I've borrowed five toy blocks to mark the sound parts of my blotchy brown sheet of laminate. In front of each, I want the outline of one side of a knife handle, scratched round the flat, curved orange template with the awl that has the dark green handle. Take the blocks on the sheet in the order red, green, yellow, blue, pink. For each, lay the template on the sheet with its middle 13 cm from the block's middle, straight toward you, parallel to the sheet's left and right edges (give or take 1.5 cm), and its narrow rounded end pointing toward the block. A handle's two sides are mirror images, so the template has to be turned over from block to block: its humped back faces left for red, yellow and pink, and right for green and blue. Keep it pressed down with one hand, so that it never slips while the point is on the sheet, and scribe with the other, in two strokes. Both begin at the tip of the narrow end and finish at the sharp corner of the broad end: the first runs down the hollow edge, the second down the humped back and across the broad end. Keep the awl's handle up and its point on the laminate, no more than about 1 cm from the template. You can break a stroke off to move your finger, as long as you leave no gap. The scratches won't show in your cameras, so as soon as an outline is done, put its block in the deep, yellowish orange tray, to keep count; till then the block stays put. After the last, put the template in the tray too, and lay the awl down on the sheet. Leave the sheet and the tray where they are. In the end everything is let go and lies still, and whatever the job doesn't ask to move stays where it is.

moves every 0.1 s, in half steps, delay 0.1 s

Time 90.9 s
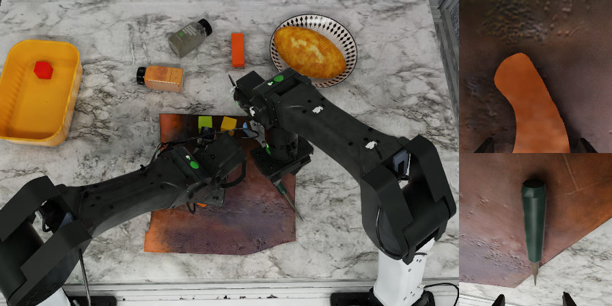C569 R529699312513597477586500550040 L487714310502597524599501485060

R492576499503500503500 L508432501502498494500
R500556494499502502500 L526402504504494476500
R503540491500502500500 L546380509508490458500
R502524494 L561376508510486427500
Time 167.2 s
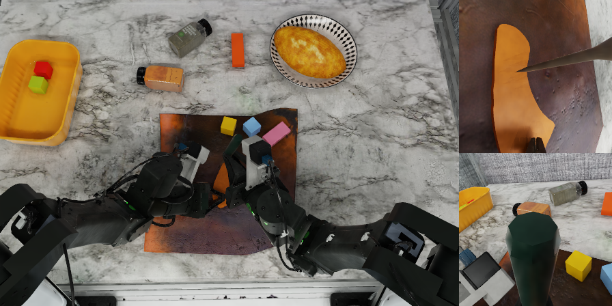C569 R501687321450520584586524545012 L498712305576561522564428474000

R505522485496496494490 L486528485490500511500
R504522487496496494490 L488526485490500509500
R503520486496496494490 L488526485490500509500
R504520489496496494490 L488526485490500509500
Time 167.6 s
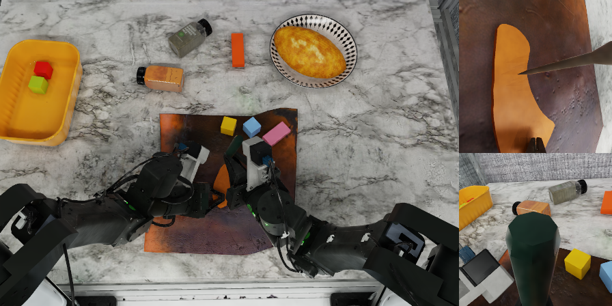C569 R501688320450521584586524545012 L498712305576561522564428474000

R504520489496496494490 L486528485490500511500
R503516491495498496490 L486528485490500511500
R501512492 L488526485490500511500
R499508496 L488526485490500509500
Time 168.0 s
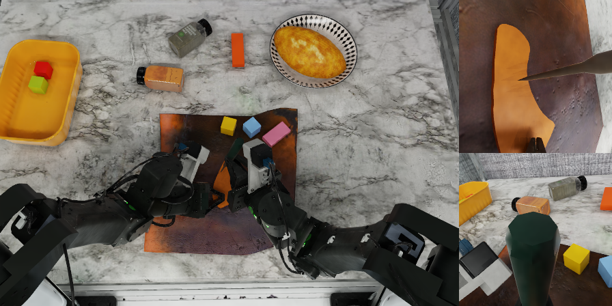C569 R502689319450522583586523546012 L498712305576561522564428474000

R501506498 L487526487490500509500
R501506498 L487526487490500511500
R500502500 L486526485490500511500
R500500500 L488526485490500509500
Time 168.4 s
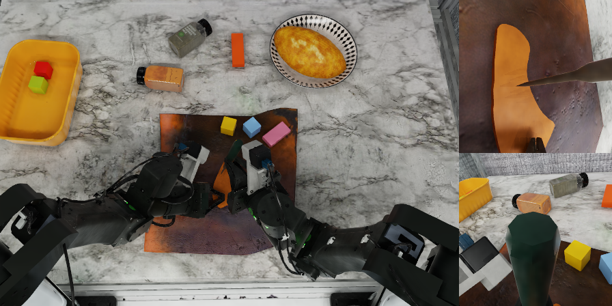C569 R502690319449524583586522546012 L498712305576561522564428474000

L488526485490500509500
L488526485490500509500
L486526485490500511500
R511480512504504506490 L486528485490500511500
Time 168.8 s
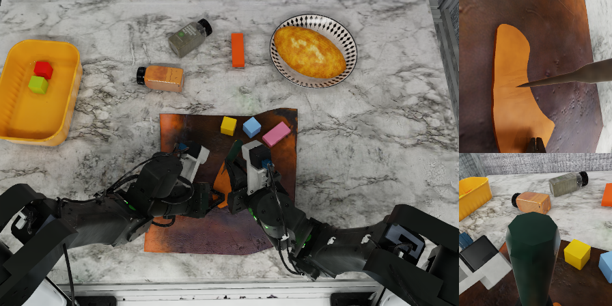C569 R502690319449524583586523546012 L498712305576561522564428474000

R521462524508508509490 L488526485490500509500
R526472555506516506490 L488526485490500509500
R527490583505522504490 L485526487490500509500
R512506590502522501490 L486528485490500511500
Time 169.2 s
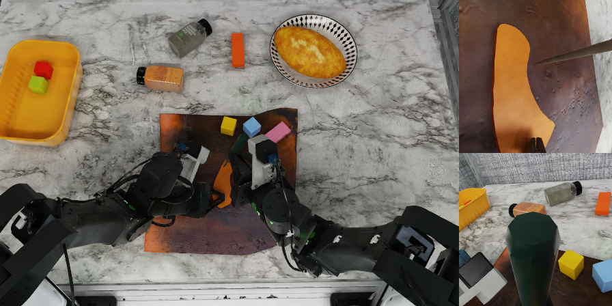C569 R504686323452521586587525542012 L498712305576561522564428474000

R497512583503516499490 L486528485490500511500
R486512561502510501490 L488526485490500509500
R484514547501506498490 L488526485490500509500
R489508509501500498490 L488526485490500509500
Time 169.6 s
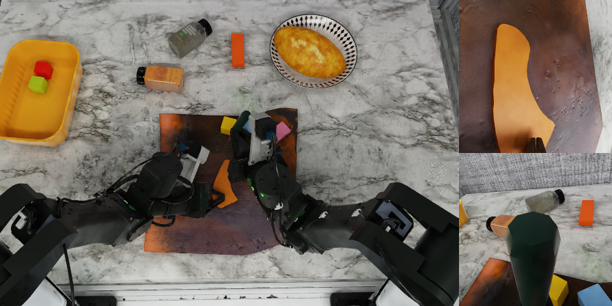C569 R504688334460521589590524535012 L498712305576561522564428474000

R496498480500496500490 L486528485490500511500
R501502471501494498490 L486528485490500511500
R504500474 L486528485490500511500
R502498488 L487526487490500509500
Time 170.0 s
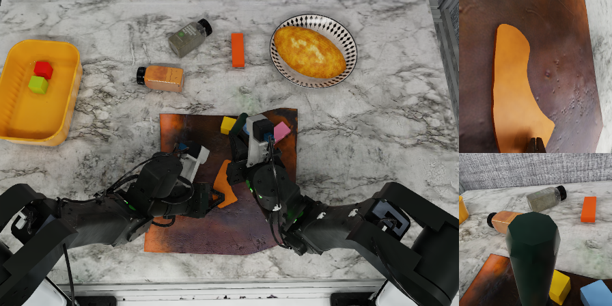C569 R504689332459522588590524536012 L498712305576561522564428474000

R502496494 L487526487490500509500
R501492496502500501490 L488526485490500509500
R501490498 L488526485490500509500
R501490498 L486526485490500511500
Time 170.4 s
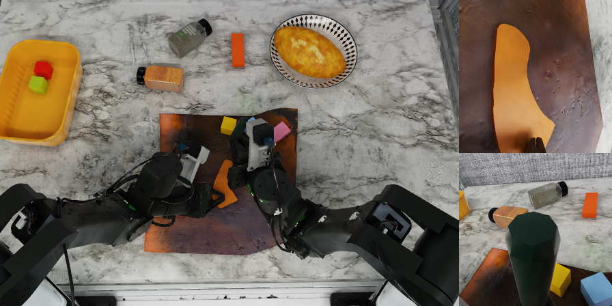C569 R504690331458523588590523537012 L498712305576561522564428474000

R503496499 L486528485490500511500
L488526485490500509500
L488526485490500509500
L488526485490500509500
L486528485490500511500
L486528485490500511500
L486526485490500511500
L488526485490500509500
L488526485490500509500
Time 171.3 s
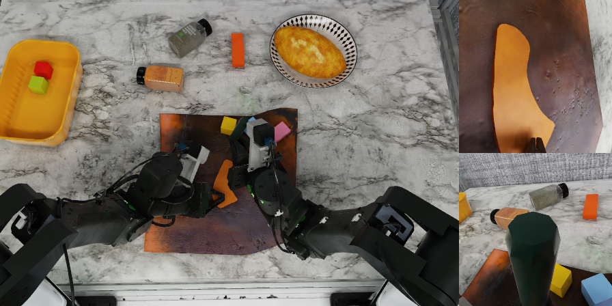C569 R504689330458522588590524537012 L498712305576561522564428474000

L488526485490500509500
L486528485490500511500
L486528485490500511500
L486526485490500511500
L488526485490500509500
L486526485490500509500
L488526485490500509500
R503528497496498494490 L486526485490500511500
R506556494491498489490 L486528485490500511500
R509560492490498486490 L487526487490500509500
R506560494490498486490 L488526485490500509500
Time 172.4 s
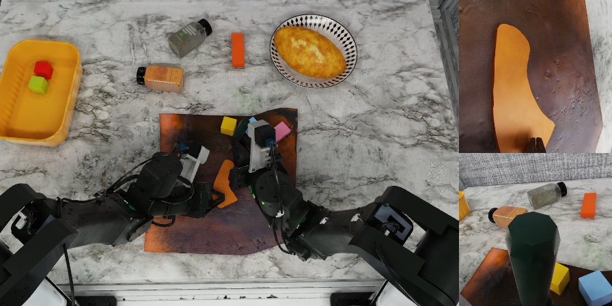C569 R505691330459523588590523536012 L498712305576561522564428474000

R506546494491498489490 L488526485490500509500
R506544496491498489490 L488526485490500511500
R513530500494500492490 L486528485490500511500
R521514505497504495490 L488526485490500509500
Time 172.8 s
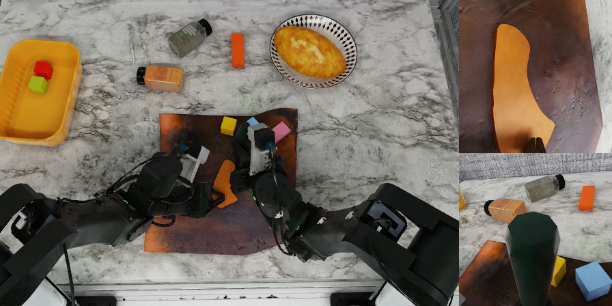C569 R505693329459525588591522536012 L498712305576561522564428474000

R526514498496504494490 L488526485490500509500
R530514493496502494490 L486526485490500509500
R525516483494500492490 L486528485490500511500
R514514477496496494490 L486528485490500511500
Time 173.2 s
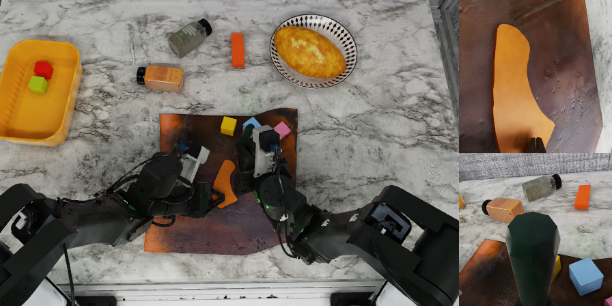C569 R508693328459525588591522536012 L498712305576561522564428474000

R506516475496494494490 L486528485490500511500
R508514475496494494490 L488526485490500509500
R502514475496494494490 L487526487490500509500
R499514477496494494490 L487526487490500509500
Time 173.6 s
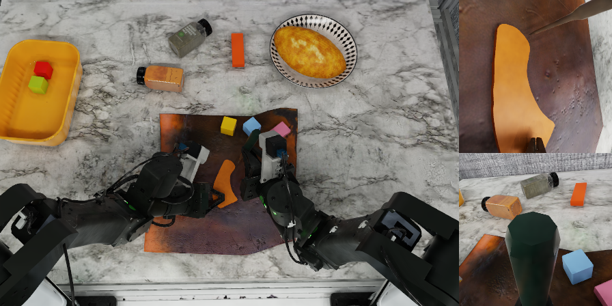C569 R510693326459525588591522536012 L498712305576561522564428474000

R495514477496492494490 L486528485490500511500
R494514479496492494490 L486526485490500511500
R489514477496492494490 L488526485490500509500
R483514475496490494490 L488526485490500509500
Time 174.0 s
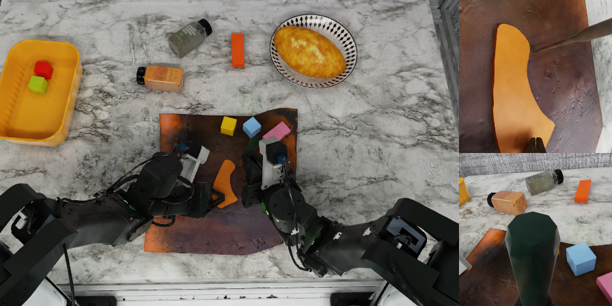C569 R510693322457526586590522539012 L498712305576561522564428474000

R484514473496490494490 L487526487490500509500
R487514475496490494490 L486528485490500511500
R494514475496492494490 L486528485490500511500
R496514473496492494490 L488526485490500509500
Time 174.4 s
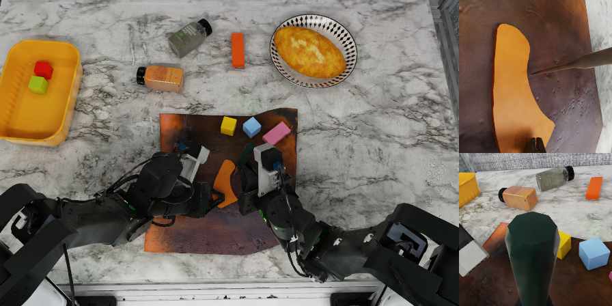C569 R508693318453526584588522543012 L498712305576561522564428474000

R499514470496492492490 L488526485490500509500
R502514469496492492490 L486526485490500509500
R506514470496492494490 L486526485490500511500
R508516471496492494490 L486528485490500511500
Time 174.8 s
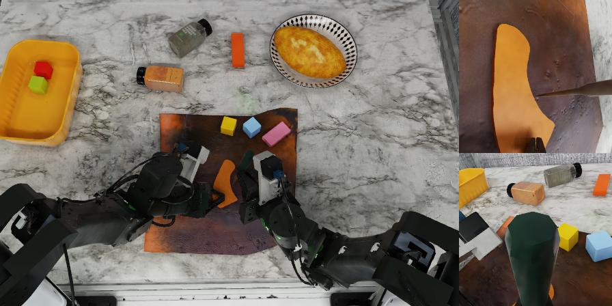C569 R507693314449526582586521546012 L498712305576561522564428474000

R510516470496492494490 L487526487490500509500
R510514470497492495490 L488526485490500509500
R511514472497492495490 L488526485490500509500
R511514474497492495490 L486526485490500511500
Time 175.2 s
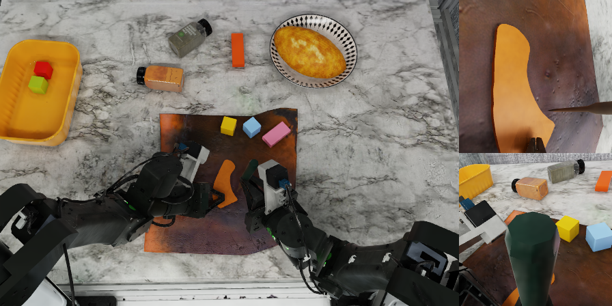C569 R509693310447527581585521549012 L498712305576561522564428474000

R508514475497492495490 L486528485490500511500
R504514476497492495490 L488526485490500509500
R499512478497492495490 L487526487490500509500
R496512482497492495490 L488526485490500509500
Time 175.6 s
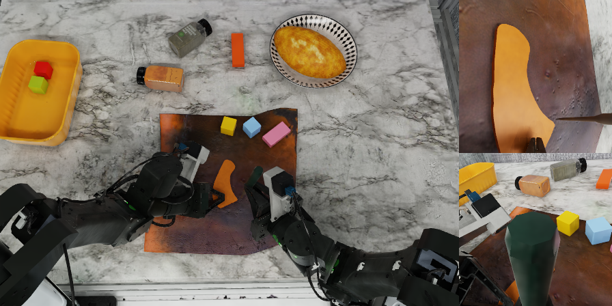C569 R511693306445526579584521550012 L498712305576561522564428474000

R488496492500494500490 L486526485490500511500
R483480501503496505490 L486528485490500511500
R499470504504500508490 L486526485490500509500
R511462504507502511490 L488526485490500509500
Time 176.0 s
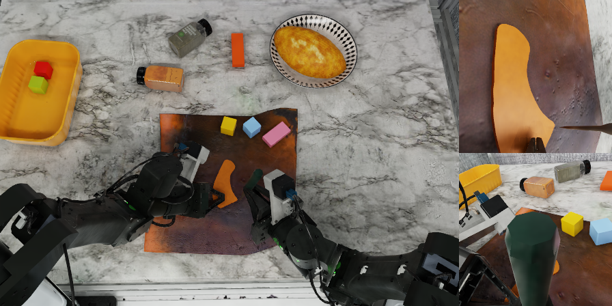C569 R511692305444524579582522552012 L498712305576561522564428474000

R516466510505504510490 L488526485490500509500
R517482512503504505490 L486528485490500511500
R510504558499516496490 L486528485490500511500
R503520598495526490490 L486526485490500511500
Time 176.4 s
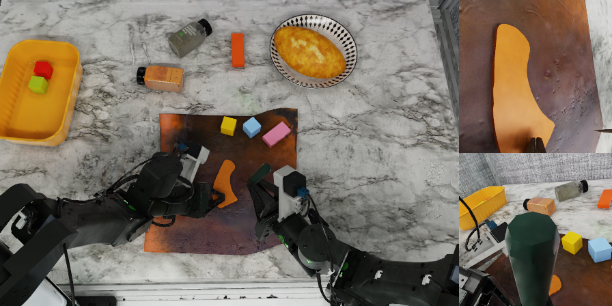C569 R513684307444516581582527551012 L498712305576561522564428474000

R490522619495528490490 L488526485490500509500
R480512616497522495490 L486526485490500509500
R471514600499516497490 L488526485490500509500
R461518592499512497490 L486528485490500511500
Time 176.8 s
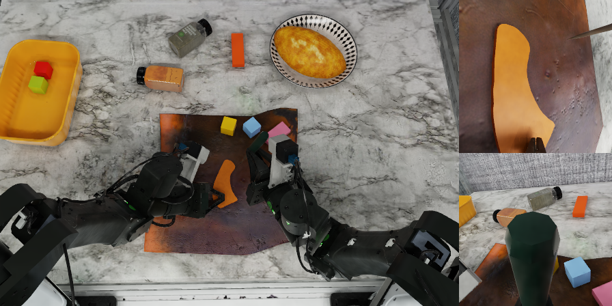C569 R512686324458519589589525537012 L498712305576561522564428474000

R452522575497504497490 L486528485490500511500
R452522560 L486526485490500511500
R472516514497496497490 L488526485490500509500
R487516477496492494490 L487526487490500509500
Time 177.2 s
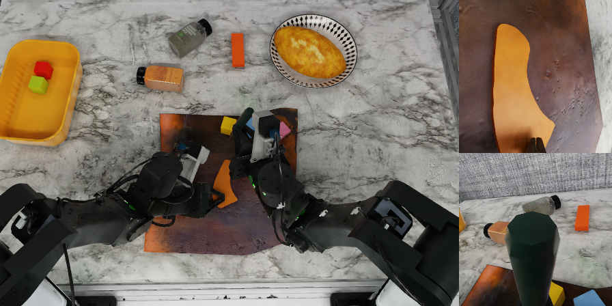C569 R505687335461518591591526534012 L498712305576561522564428474000

R499518466494492494490 L486526485490500511500
R499514470496492494490 L486528485490500511500
R499510485497494497490 L487526487490500509500
R499512489497496495490 L486526485490500509500
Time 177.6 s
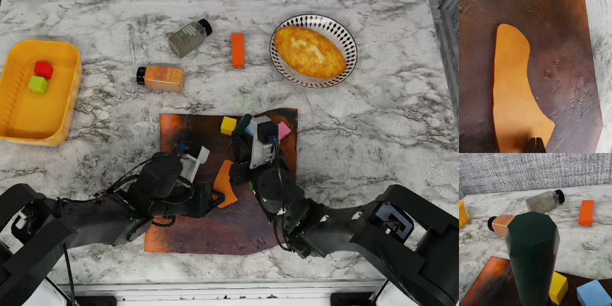C569 R505688332460520589590525535012 L498712305576561522564428474000

R497512491497496495490 L488526485490500509500
R494508492 L486526485490500511500
R496506494 L486528485490500511500
R497506495 L488526485490500509500
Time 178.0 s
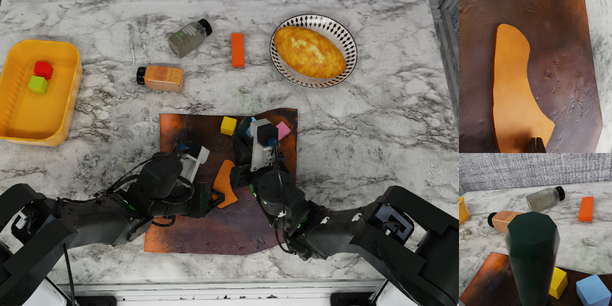C569 R505689331459521589590524536012 L498712305576561522564428474000

R497506497 L488526485490500509500
R497504497 L487526487490500509500
R499504497 L486526485490500511500
R499504497 L486528485490500511500
R498504499 L487526487490500509500
R498504499 L487526487490500509500
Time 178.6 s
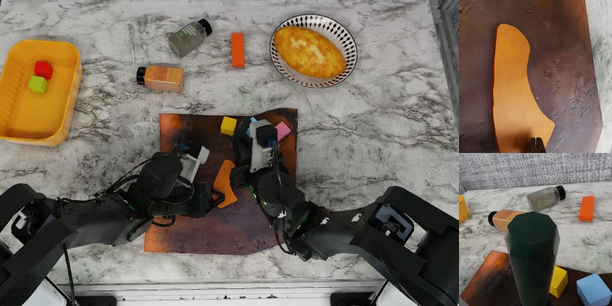C569 R505689330459521589590523536012 L498712305576561522564428474000

R498504499 L488526485490500509500
L488526485490500509500
L486526485490500511500
L486528485490500511500
L487526487490500509500
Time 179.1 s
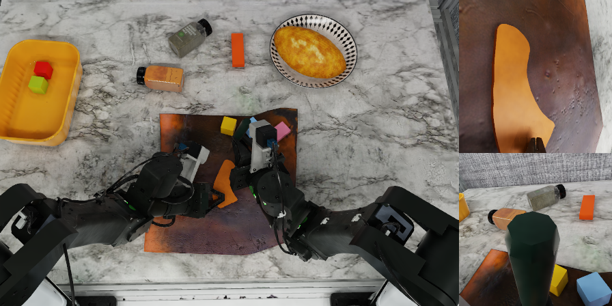C569 R505690330458522588590523537012 L498712305576561522564428474000

L488526485490500509500
L488526485490500509500
L486526485490500511500
L486528485490500511500
R505528497494500494490 L488526485490500509500
R509554492489500488490 L486526485490500509500
R511558491487500487490 L485526487490500509500
R511560491487500487490 L486528485490500511500
R509546492491500490490 L486528485490500511500
R506540494492500491490 L488526485490500509500
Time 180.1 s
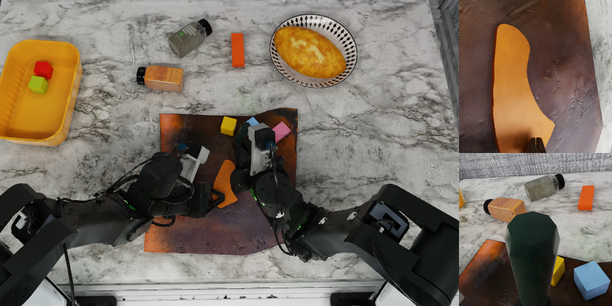C569 R506693329459525588591521537012 L498712305576561522564428474000

R494532500494498494490 L487526487490500509500
R482524504495498496490 L488526485490500509500
R478524503495496496490 L486526485490500511500
R477526499495496496490 L486526485490500511500
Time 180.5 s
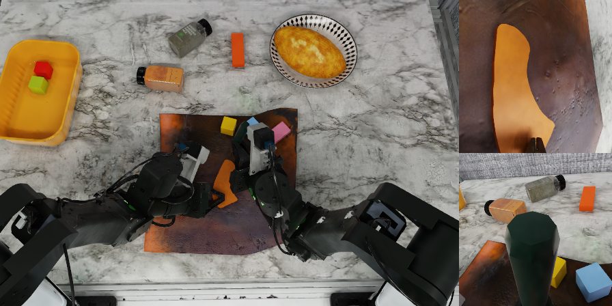C569 R505693330458525587590521537012 L498712305576561522564428474000

R483526494496496494490 L486526485490500509500
R484528490494496494490 L486526485490500509500
R487520481495494496490 L486526485490500511500
R492514474495494496490 L486526485490500511500
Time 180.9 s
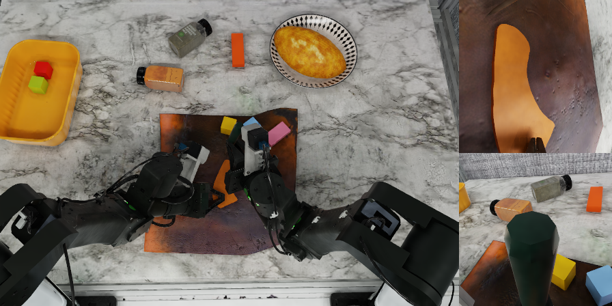C569 R502693329457524587590521539012 L498712305576561522564428474000

R492514468495492496490 L488526485490500509500
R492516466495490496490 L486526485490500509500
R491516465495490496490 L485526487490500511500
R490514467495490496490 L486528485490500511500
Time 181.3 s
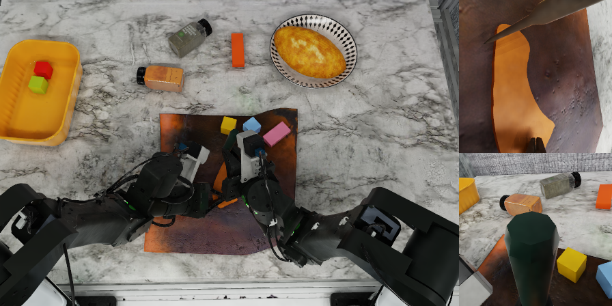C569 R500693325454525585588521542012 L498712305576561522564428474000

R489514465495490496490 L488526485490500509500
R491516465495490496490 L486526485490500511500
R492514468495492496490 L486526485490500509500
R492516468495492496490 L486526485490500509500
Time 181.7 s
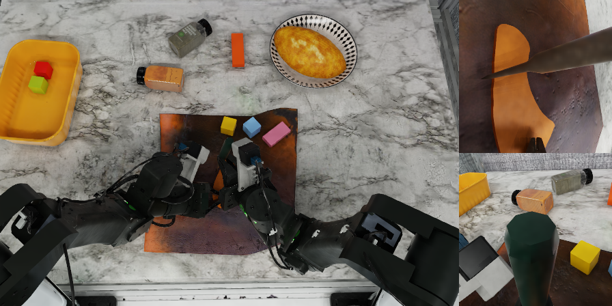C569 R498693321450525583586520546012 L498712305576561522564428474000

R492514468495490496490 L488526485490500509500
R492514468495490496490 L486528485490500511500
R495514471494492498490 L486528485490500511500
R496512473494494498490 L486526485490500511500
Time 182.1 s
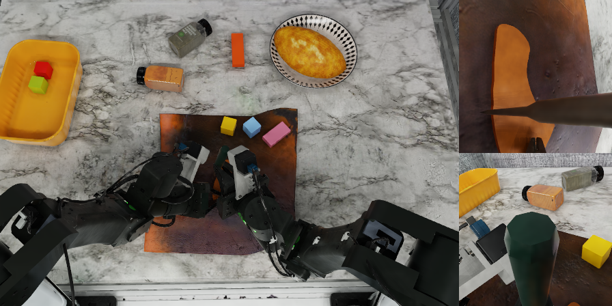C569 R496693317446525581584520550012 L498712305576561522564428474000

R498488493499498504490 L486526485490500509500
R500466513503502511490 L485526487490500509500
R513454511504504514490 L486526485490500509500
R525446502506504515490 L488526485490500509500
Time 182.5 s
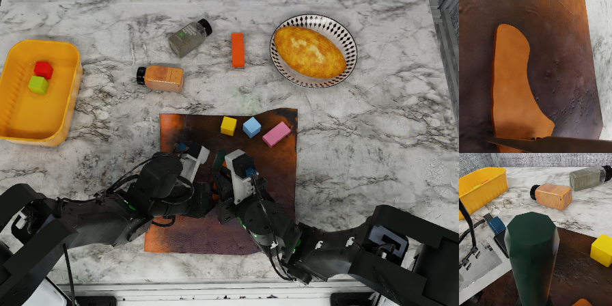C569 R495691314443524579582521553012 L498712305576561522564428474000

R544458506504510512490 L491518489493500508500
R561480514502514507490 L496512492496500505500
R578496526499520504490 L511480504504502495500
R588496532499524504490 L525450515511504487500
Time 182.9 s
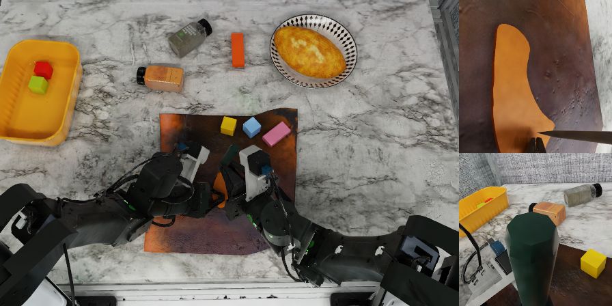C569 R500684315445519581583524551012 L498712305576561522564428474000

R558492517501514504490 L521434507510510489500
R523496501501506504490 L519418500510512491500
R499504491499498502490 L520400498519526487500
R496504486 L525390502529540482500
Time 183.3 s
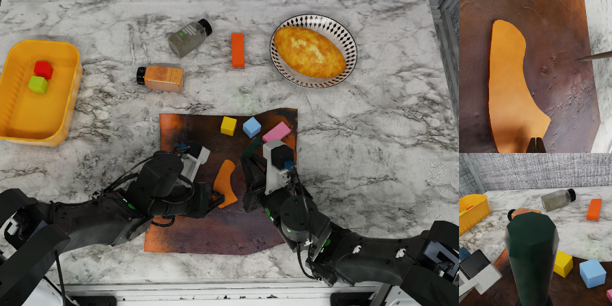C569 R509683318451517585586524545012 L498710304576562520565429474000

R499504489 L523420508533550484500
R503502491499500504490 L517450512532556486500
R506498494 L509466516530554487500
R508496494 L508472515529554489500
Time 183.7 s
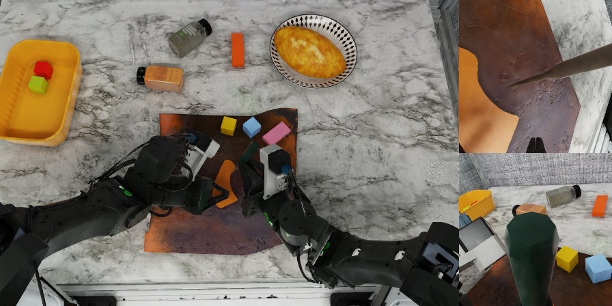C569 R508684316449518584585524547012 L500702304581558511557430457000

R506496494501500504490 L506466513530554487500
R508498494 L506460515530554485500
R508498494 L505460516528552484500
R506494496 L501464515527552484500
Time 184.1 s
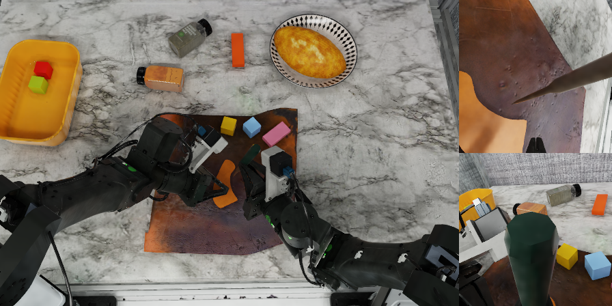C569 R509684315448519584585524547012 L500703306582558496543435438000

R504494495 L502464513527552484500
R504498493 L500462513529552482500
R506500494499500504490 L500464513530552480500
R508498494 L500466513528552478500
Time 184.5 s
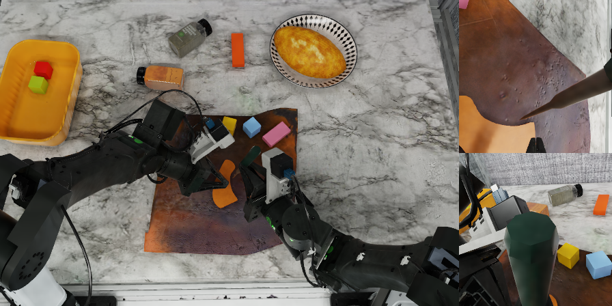C569 R508684314447518583584524548012 L500703309580558483526441423000

R508496494 L498472512526552479500
R508498494 L496472511526552479500
R506500494 L494472511524550479500
R506500494499500504490 L492470510522550478500
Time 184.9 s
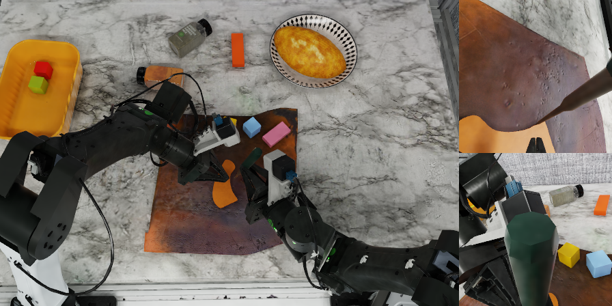C569 R509684313447518583584525549012 L500703312576558471504450413000

R508502494 L490474505520548479500
R508502494 L487478500515548480500
R507502492 L493478508515544482500
R505502491499500504490 L497476520516540482500
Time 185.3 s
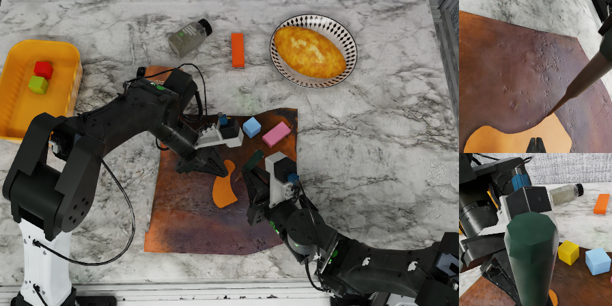C569 R510684312446518583584524549012 L499704314570558458480459411000

R508504484499498502490 L504476531516526484500
R509506480499498502490 L506476534513516485500
R509504480499496504490 L504478527508504490500
R508502484 L504480525505498491500
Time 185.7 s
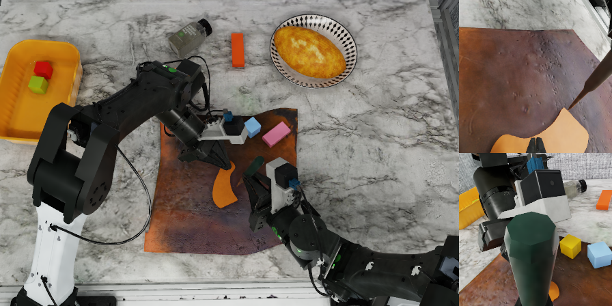C569 R510685310445519581583524551012 L501704318566558453466467412000

R508498490 L501480517503496492500
R505496491499500504490 L501478517501496492500
R506496496 L501478517501496492500
R505500497 L501478517501496492500
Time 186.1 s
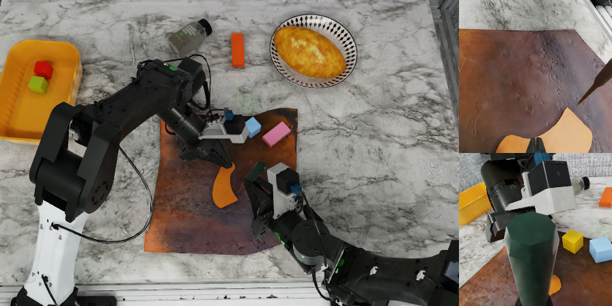C569 R510685307443519580582524552012 L501704319566558453465468412000

R505508497 L501478517501496492500
R507510498 L501478517501496492500
R507510498 L501480515500496494500
R506508500 L502484507500498494500
